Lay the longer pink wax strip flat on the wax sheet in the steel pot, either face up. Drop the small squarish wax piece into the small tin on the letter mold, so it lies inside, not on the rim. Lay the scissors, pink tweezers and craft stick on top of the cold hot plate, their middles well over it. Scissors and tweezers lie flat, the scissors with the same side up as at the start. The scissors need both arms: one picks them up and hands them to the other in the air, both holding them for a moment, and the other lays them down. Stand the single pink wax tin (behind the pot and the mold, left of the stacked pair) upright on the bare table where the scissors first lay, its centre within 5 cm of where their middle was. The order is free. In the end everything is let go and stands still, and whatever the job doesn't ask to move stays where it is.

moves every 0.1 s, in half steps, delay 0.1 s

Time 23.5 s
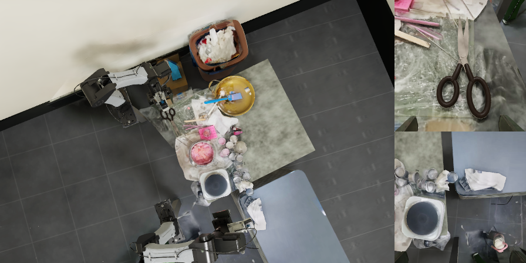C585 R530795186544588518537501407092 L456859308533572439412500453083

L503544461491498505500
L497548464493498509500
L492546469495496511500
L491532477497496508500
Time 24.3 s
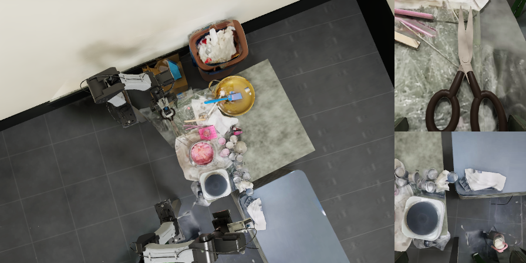C585 R530795186544588518537501407092 L458869303533572439412500452091

L493496483494504499500
L494496485494502499500
L494496487494502499500
L494496487494502499500
L494498487494502499500
L494498487494502499500
L494498487494502499500
L494498487494502499500
L494498487494502499500
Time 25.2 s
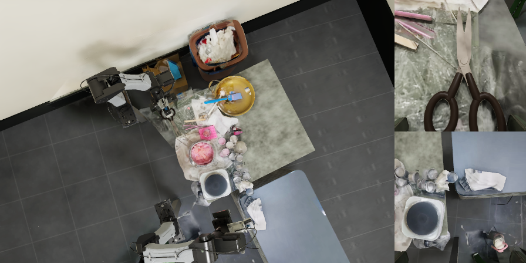C585 R530795186543588518537501407092 L458869302532572438412499453091

L496498488
L497498492
L499498496
hold
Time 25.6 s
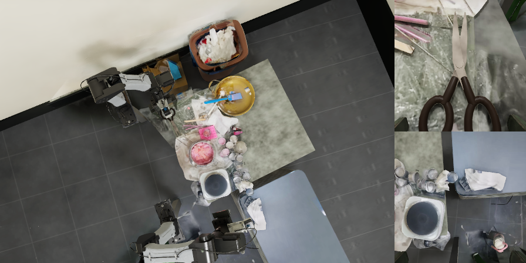C585 R530795186543588518537501407092 L458869301532570437411499454091

hold
R500500500500500500460 L498500498500502500460
R500500500500500500460 L498500498500502500460
R500500500500500500476 L498500498500500500460
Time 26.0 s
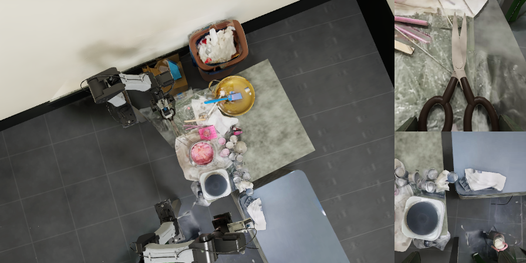C585 R530795186543588518537501407071 L458869301532570437411499454073

R500500500500500500493 L500500498500500500460
L500500498500500500460
hold
hold
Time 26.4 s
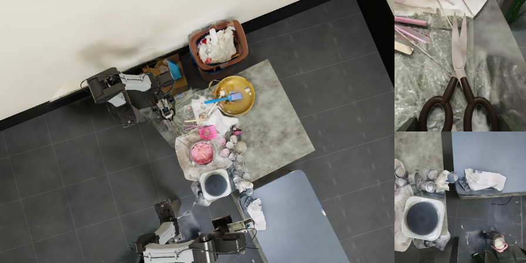C585 R530795186543588518537501407047 L458869301532570436411499454073

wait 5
L514480512505498493490
L528462524508496487490
R493506511503504504500 L525448531510492488490
R489512522503510510500 L519442534511488494490
R471532553507524523500 L512402525510480497490
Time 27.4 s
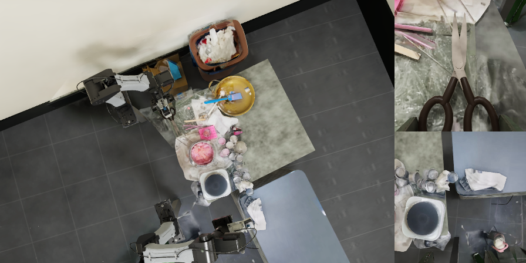C585 R530795187543588519537502407047 L458865301534570438412501453073

R458548575509538535500 L510366515510474497490
R449566596510556545500 L527342492509464491490
R445576607509572551500 L538344472505456491490
R439582612506584554500 L553376432494450499490
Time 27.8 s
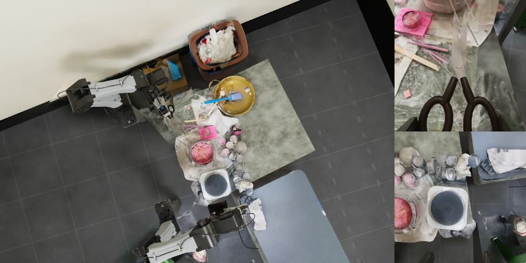C585 R523800199531593519529510405047 L459848301541572444416506446073

R438582614502590554500 L568408409486442502490
R436580614497592553500 L575454400484438512490
R434576619495594553500 L576484408487434520490
R434566619494584545500 L568498426490434518490
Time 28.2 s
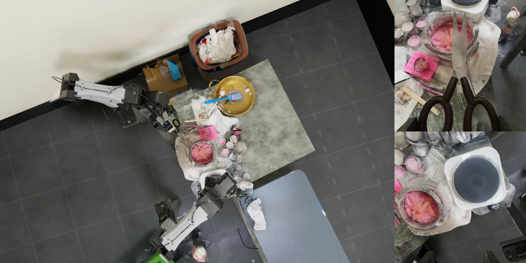C585 R511816221504599509486510402047 L467832279551567447424507435073

R434554619497574539500 L562498439493438509490
R437540608500554530500 L541510462496446503490
R441532599503540522500 L527526476500454502490
R451522582506526515500 L519524493504464501490
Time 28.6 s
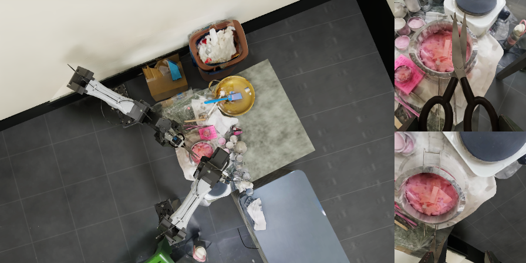C585 R500827238486599505455498410047 L472836264555570455438498422073

R459518568506518511500 L515524504506470501490
R473510548505512507500 L515508506504482497490
R481506537505508505500 L511500505503492495490
R490502526504504501500 L509498507503496495490
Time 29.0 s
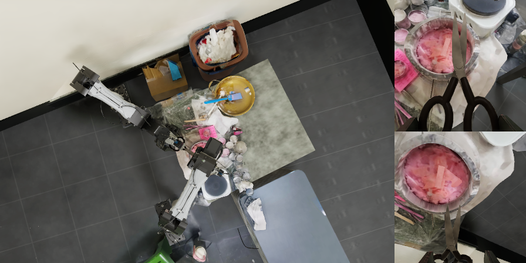C585 R494831247481598508448497414047 L472839262557571460445497417073

R495500519 L509500507503496495490
R498500514 L509498507503496495490
R500500514 L509498507506496497490
R500500514 L509496509506496497490
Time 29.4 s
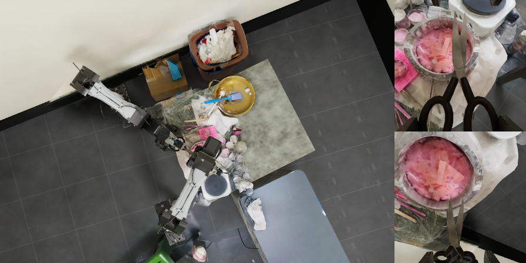C585 R493831248481598509447497415047 L472840262557571459445497417073

R500500514 L509496507503496495490
R500500512 L511496508503496495490
R500500512 L509496509503496495490
R500498512 L509496509505496495490
R500498512 L511496508505496495490
R499498510 L511496508503496495490
R499498510 L511496508503496495490
R499498510 L511496508503496495490
R499498510 L511496508505494495490
R499498510 L511496508505494495490
R499498510 L511496508503496495490
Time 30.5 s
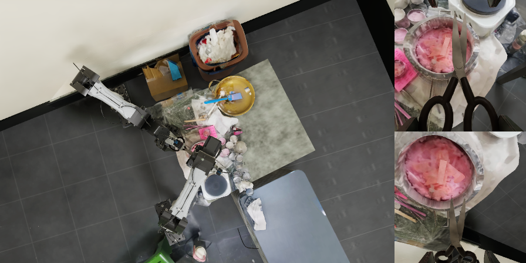C585 R493831249481598509447497415047 L472840262557571459445497417073

R501500508 L511496508503496495490
R501500504 L511494508503496495490
L511496508505494495490
L511496508505494495490
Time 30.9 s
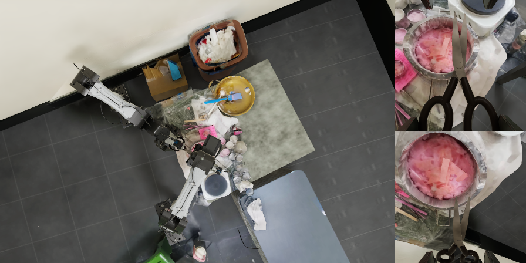C585 R493831250481598509447498415047 L472840261557571459445497417073

L512496510505494495490
L512496510503496495490
L512496510503494495490
L511496508503496495490
L511496508505496495490
R498496500501502496500 L505496503502498498490
R496494501505504489500 L500498500500500500490
R486512504505506491500
R476532499501508494500
R477556491492508499500 L503498504
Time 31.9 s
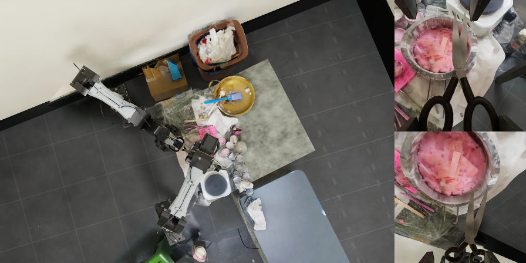C585 R492831253484598514447503415047 L472840261557571459444496417073

R482568486486506502500 L505498503
R492554483486504502500 L505498503
R495544482488504500500 L505498503
R492530485490502503500 L505498503
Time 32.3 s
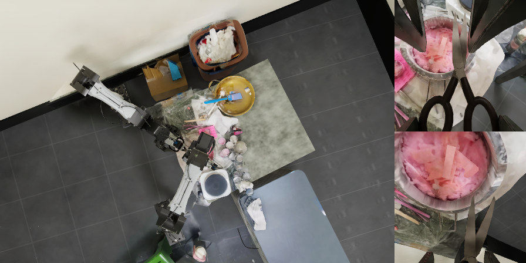C585 R489839255483598513445502417047 L472840261556571458444496417073

R488522486493500507500 L505498503
R490518485493500505500 L503498504
R490518483493500505500 L502498502
R492518483492500503500
R492518483492500503500 L503498504
R493516483492500503500 L505498503
R493516483492500503500 L503498504
R493516483492500503500 L503498504
R493516483492500503500 L505498503
R493516483492500503500 L505498503
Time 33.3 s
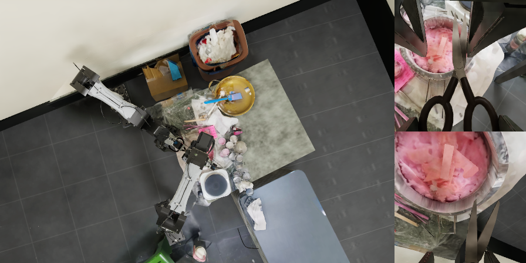C585 R488841255483598513444501417047 L472840261556571458444496417073

R494514487494500503500 L503498504
R497508490 L503498504
R497504494 L505498503
R499502496 L505498503
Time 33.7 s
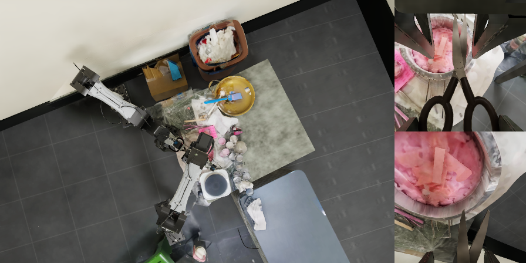C585 R488842253482598511444499417047 L472840261556571458444496417073

R499502496 L503498504
R499502496 L503498504
R499502496 L505498503
R499502496 L505498503
L503498504
L503498504
L505498503
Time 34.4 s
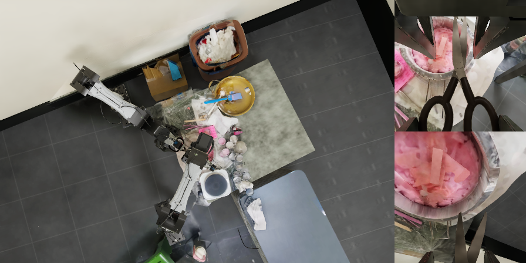C585 R488843253482598510444498417047 L472840261556571458444496417073

L505498503
L503498504
L503498504
L505498503
L505498503
R500486498504500497460 L503498504
R497474496510500497460 L505498503
R497474494510500497478 L503498504
R497476496510500497484
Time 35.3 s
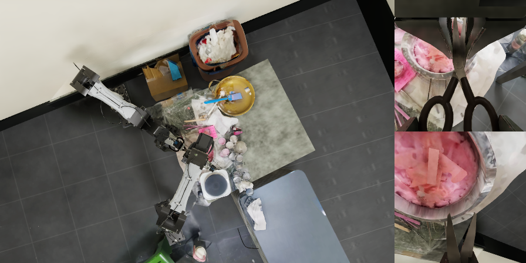C585 R487843252481598510444497417017 L472840261557571459444497417073

R500488500504500497484
R500502502500498498484 L503498504
L503498504
L503498504
L503498504
L503498504
L502498502
L502498502
L502498502
hold
L502498502
hold
L502498502
L502498502
L502498502
L502498502
L504498501
L502498502
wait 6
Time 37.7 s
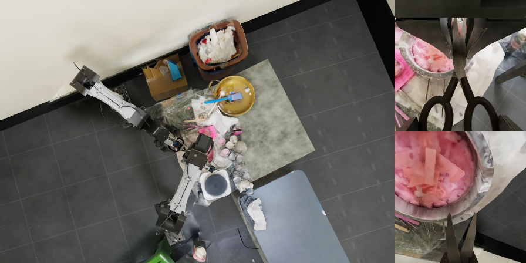C585 R487843252481598510444498417017 L471840261556572459444497417073

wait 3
L502498500500500498520
L502498500500500498520
L502498500500500498516
R506498499 L499498496
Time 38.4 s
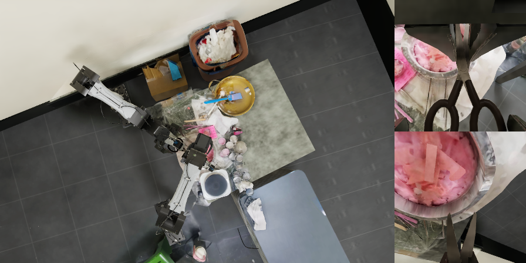C585 R486843252481598510446498416017 L472840261557572459445496417091

R506498499500508502490 L499498496
R506498499500508502490 L499498496
R506498499500508502490 L497500496
R506498499500508500490 L497500496
R508498499500508500490
R506498499500508500490
R520486487504506499490 L499464504495500495500
R533472475506506499490 L498428512492498487500
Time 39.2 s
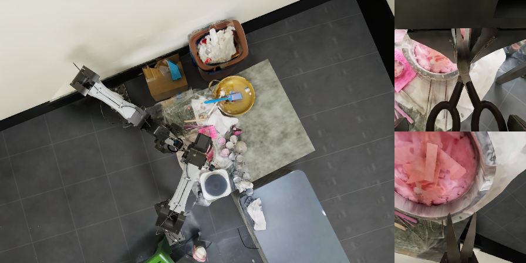C585 R486843252481598510447498415017 L472840261557571459445496417091

R556474454506502497490 L487422538495496491500
R574476437506498497490 L478430560497498494500
R591482412503486493490 L488512589508500513500
R596492391499476490490 L502582601516504526500
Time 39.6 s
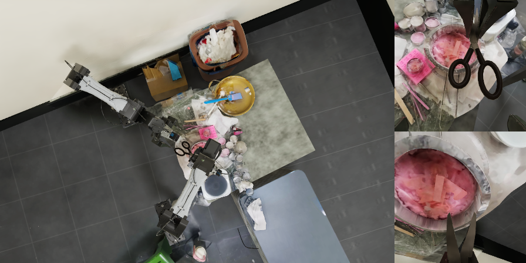C585 R494842248482598511445499416017 L470831268561569461448497415091

R599500389497468492490 L515608603518508530500
R604502392497462492490 L514612599516514528500
R596500395499460494490 L527574591510516517500
R590502398499460496490 L538550583509518509500
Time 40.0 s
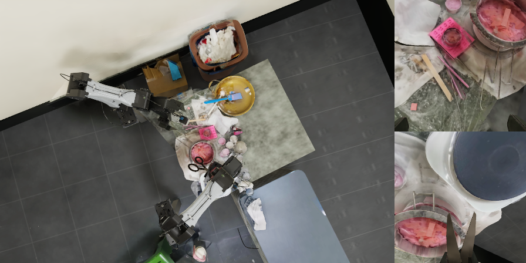C585 R512842229482598508455499411017 L476843291554579472455499411091

R580504412499462496490 L536542570507518507500
R572506421499466496490 L539532561507516503500
R548522437498472498490 L531528548504514501500
R529538445496478503490 L524526539504512501500
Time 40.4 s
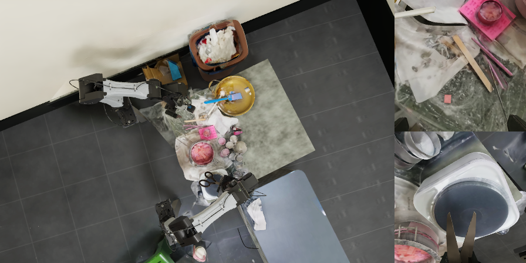C585 R523843217481598506468499405017 L480851305549584476454501411091

R513538464496486503490 L518516524502510502500
R502536473497492505490 L516508514500510500500
R491524491499500506490 L499514496497510505500
R486514504501504506490 L483526482493510509500
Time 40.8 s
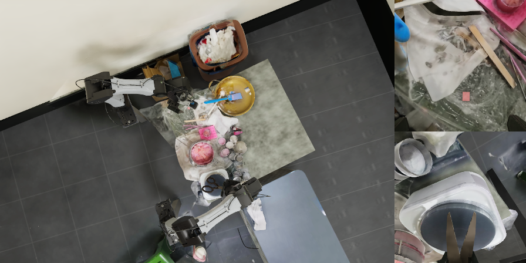C585 R527847212480598503478499402017 L483856311546586478451504413091

R486510504501506506490 L483524480493508509500
R490510499501506506490 L483522480493506507500
R490510497501506504490 L483522480493506507500
R490510497501506504490 L483520482493506507500
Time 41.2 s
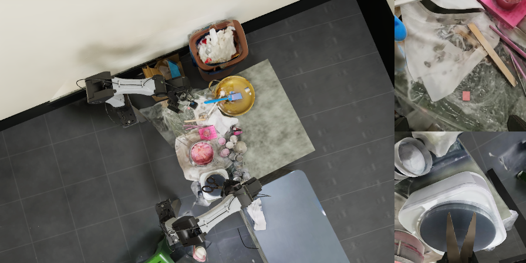C585 R527848212479598504479499402017 L482856311545586477450503414091

R490510497499506504490 L487516482493506507500
R490508497499506504490 L487516482493506507500
R490508497501506504490 L487516482493506507500
R492508497501506504490 L487516482493506507500
R490508497499506504490 L487516482493506507500
R492508497499506504490 L488516484493506507500
R492508497499506504490 L488516484493506507500
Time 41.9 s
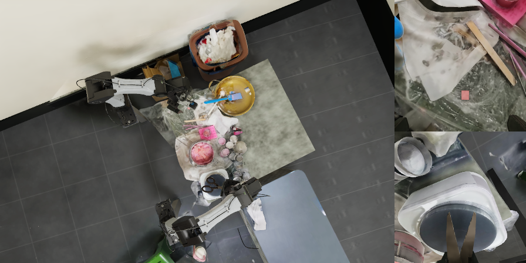C585 R527848212479598504479499402017 L482857311545586477449503414091

R492508497499506504490 L490514485495504505500
R492508497499506504490 L490512485495504505500
R492508497499506504490 L488512488495502505500
R492508497501506504490 L488512490495502505500
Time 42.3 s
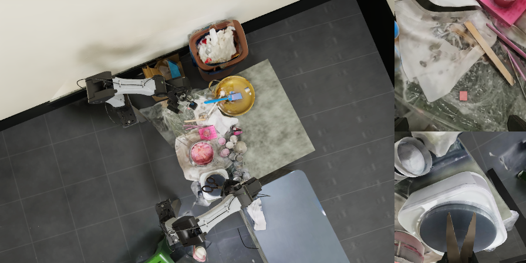C585 R527848212479598504478499402017 L482857311545586476449502414091

R494506499 L488512490495502505500
L490512487495502505500
L490512487497502505500
L490512489497502505500
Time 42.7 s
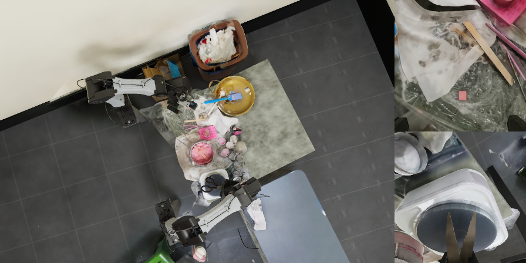C585 R525849212478597504477499403017 L482857311544586476449502414091

L491512491497502505500
L491510491497502505500
L491510491497502505500
L491510491497502505500
L491510491497502505500
L490510489497502505500
R507510489498498498490 L491510491497502505460
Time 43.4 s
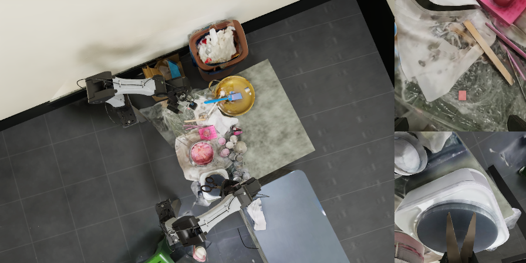C585 R525849212477597504476499403017 L481857310544586475449502414091

R513522480493496497490 L493508491497502505460
R513532480493496497490 L499518490495500505460
R512540482494498499490 L502528488495496505473
R506536485494496501490 L509544491499496504486
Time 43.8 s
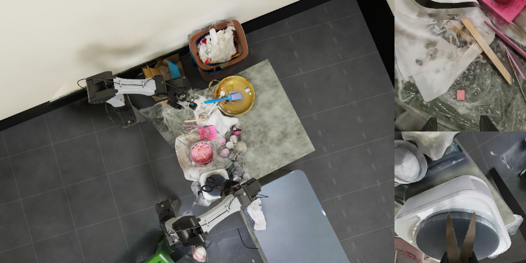C585 R526851211479598505476500403017 L481858310543587475449501414040

R504528485494496501490 L513554494503494506500
R500514498498498502490 L510556497503494508500
R493508507501500504490 L506550497501494506500
R493506507 L502536498501494504500
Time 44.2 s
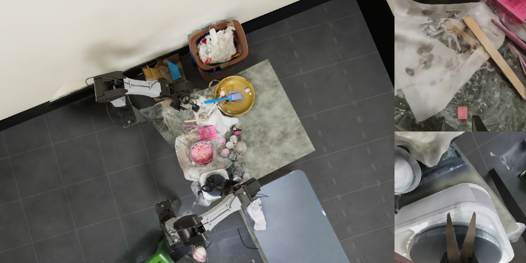C585 R527855211479598504476499403017 L484865309543587475448501414026

R497506505 L500526498501496504500
R498506502 L497514492499500504500
R498506502 L498508488498504502500
R498506502 L499504490
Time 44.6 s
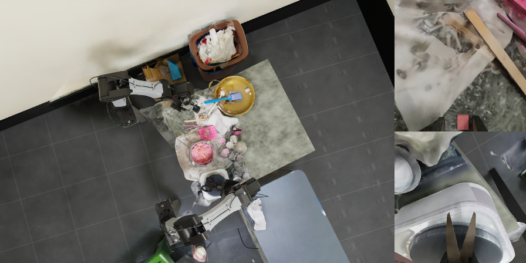C585 R526856211478597505476499403017 L485869308543587475449500414026

R498506502 L499504492
R498506502 L499504494
R498506502 L499504494
R498506502 L499504494
R498504502 L499502494
L499500496
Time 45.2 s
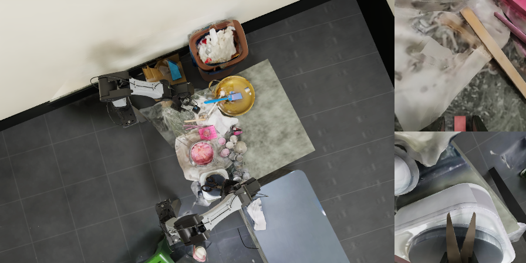C585 R526856211477597504476499403017 L484870308542587474448500415026

hold
hold
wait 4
R500498500500500500516 L500500498500500500474
R500500500500500500517 L500500498500500500474
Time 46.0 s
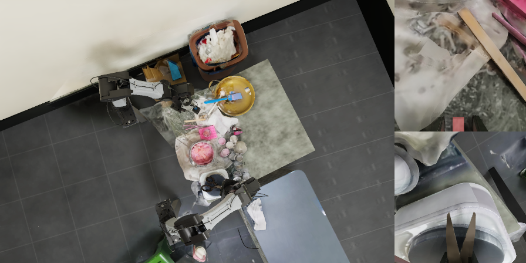C585 R526856211477597504476498403017 L484870307542587474448500415026

R500500500500500500513 L500500500500500498492
L500500502500500500492
L500502502500500500492
hold
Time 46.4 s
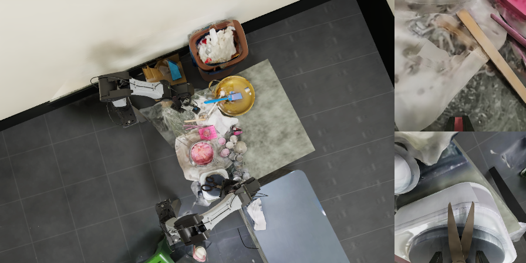C585 R526856211477597504476499403032 L484870307542587474447500415008

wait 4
R511474505503500492500 L515472504501498492492
R520450509506500485500 L531446506502500486492
R521436505503500481500 L530422510502502486492
R522426499501500478500 L527402516504504487492
R512398498497500468500 L543408478513528494492
R504374499494502456500 L563424443521548503492
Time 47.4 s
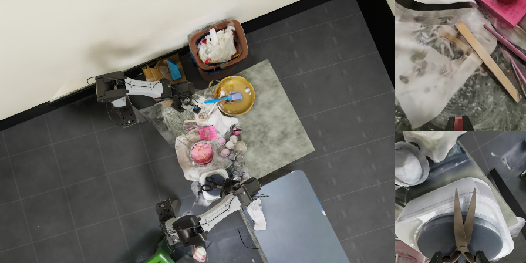C585 R527852212480598505476500403032 L485864307541587473446499416008

R502368502495504452500 L587450405521560503492
R504374497495506452500 L595478389521562503492
R505400491494508460500 L591490386512558502492
R505418489495508468500 L588488382506556499492
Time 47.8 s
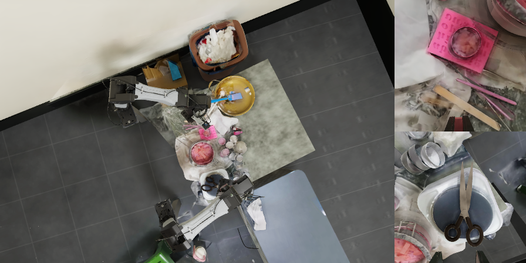C585 R525834213499600502477502403032 L497856290525592468421500438008

R509434491496508474500 L568498413504542497492
R509444491499506478500 L552510438501532496492
R505480495499504490500 L518524471500518500492
R498510498496502503500 L497534490501508504492
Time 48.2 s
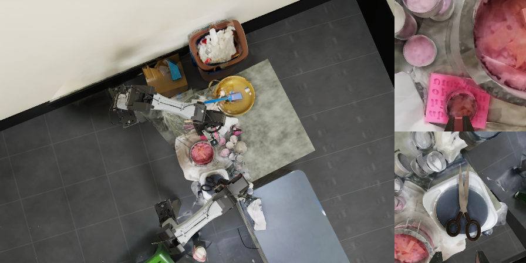C585 R524828213507600499475501403032 L507859276516592466409500458008

R498512498 L492522499
R495512497 L494516499
R495506495 L496510499
R495502495 L496508499
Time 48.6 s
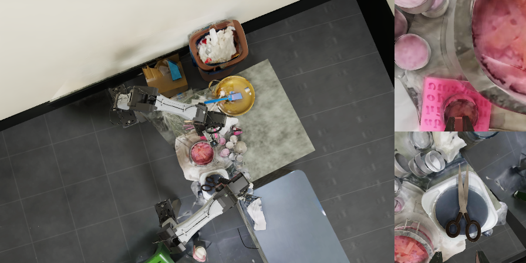C585 R524829213506600498475500403032 L507862276515593466408500460008

R495502495 L496508499
R495502495 L496508499
R495502495 L496506499
R495502495 L494506499
R497502494 L496506499
R497502496 L496506499
L496506499
L496506499
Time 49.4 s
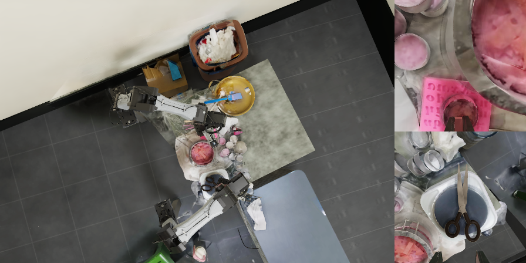C585 R524829213506600498475499403032 L507862276515593466408500460008

L496506499
L496506499
L496506499
L498504498
L498504498
L498504498
L498504498
L498504498
L498504498
L498504498
hold
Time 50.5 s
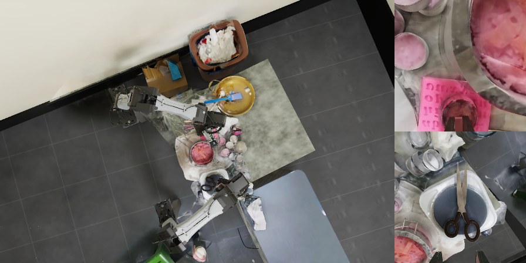C585 R524830213505600498475499403032 L507863276514593466408499460008

hold
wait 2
L500500500500500500514
L500500500500500500511
L500498500500500500508
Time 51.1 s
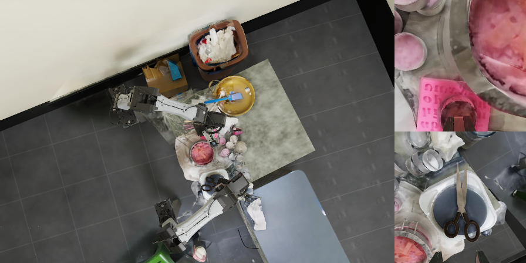C585 R524830213505600497475499403032 L507863275514593466408499460015

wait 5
L512468498499500492500
L523436495498500484500
L526428500500496484500
L527422506504494485500
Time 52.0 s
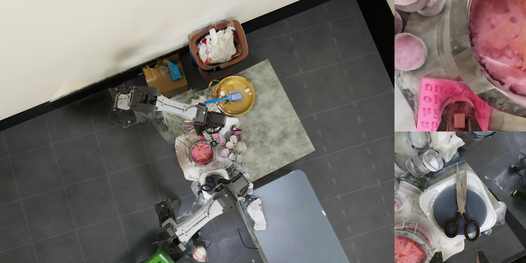C585 R524830213506600498475499403032 L507863275514593465408499460019

L550436495505494491500
L574450483507494495500
L589462475507494495500
L574482479508494501500
